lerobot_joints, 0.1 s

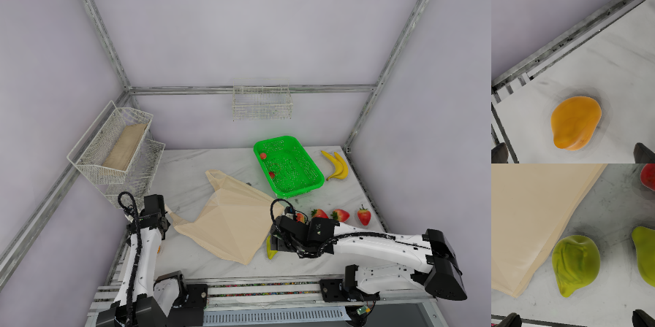R joints 66 73 52 -51 13 68, 143 -70 120, 33 20 -92, -2 -98 -22, 80. L joints 14 57 40 -52 -30 -35, 181 436 123, 18 56 -81, 83 -52 -18, 92. Camera -123 75 860, 66 -2 -75, -3 -100 0
{"right_j1.pos": 66.3, "right_j2.pos": 72.9, "right_j3.pos": 52.5, "right_j4.pos": -50.6, "right_j5.pos": 13.1, "right_j6.pos": 67.6, "right_grip.pos": 87, "left_j1.pos": 14.4, "left_j2.pos": 56.7, "left_j3.pos": 40.1, "left_j4.pos": -52.4, "left_j5.pos": -30.0, "left_j6.pos": -35.1, "left_grip.pos": 99}

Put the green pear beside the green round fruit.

{"right_j1.pos": 66.2, "right_j2.pos": 72.3, "right_j3.pos": 53.2, "right_j4.pos": -52.6, "right_j5.pos": 13.5, "right_j6.pos": 67.7, "right_grip.pos": 88, "left_j1.pos": 14.4, "left_j2.pos": 56.7, "left_j3.pos": 40.1, "left_j4.pos": -52.4, "left_j5.pos": -30.0, "left_j6.pos": -35.1, "left_grip.pos": 100}
